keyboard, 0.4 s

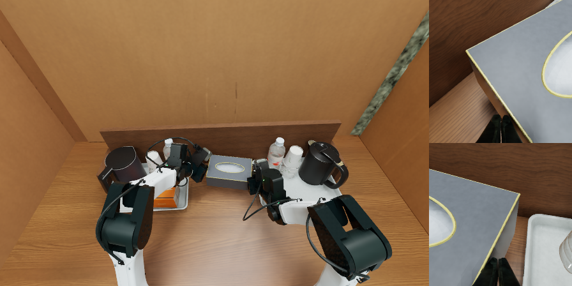R 147 711 494, -22 43 88, 97 0 24, 0. L -51 712 530, 57 62 54, 70 -2 -71, 0. Camera 820, -1 73 69, 100 2 0

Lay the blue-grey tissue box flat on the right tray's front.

R> d27 r5 s31 q1 L> d22 r6 s36 k1 q2
